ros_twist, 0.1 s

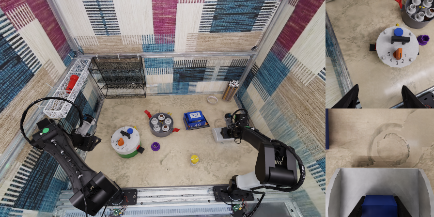R 338 -352 53, 50 3 -87, 7 -100 0, 40. L 217 396 262, 52 -24 -82, -42 -91 0, 65. Camera -113 60 882, 63 -1 -78, -3 -100 -1

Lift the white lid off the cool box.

right_twist: {linear: {x: 0.000, y: 0.000, z: 0.000}, angular: {x: 0.00, y: 0.00, z: 0.00}}
right_gripper: {position: 0.030}
left_twist: {linear: {x: 0.000, y: 0.000, z: 0.000}, angular: {x: 0.00, y: 0.00, z: 0.00}}
left_gripper: {position: 0.066}
